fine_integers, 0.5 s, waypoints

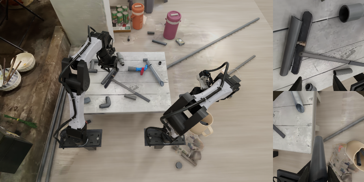R 184 -366 437, 39 27 -88, 2 -96 -29, 28. L 392 70 382, -10 -27 -96, -17 -94 29, 45. Camera -178 -49 1177, 47 -3 -88, -3 -100 2
18429,-36631,43746,-27910,611,-5710,2764,39161,6977,38193,28430,-2621,-1114,4505

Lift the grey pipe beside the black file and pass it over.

13013,-41158,38603,-27982,4897,-4310,1382,42415,9883,35450,27532,-8023,130,4426
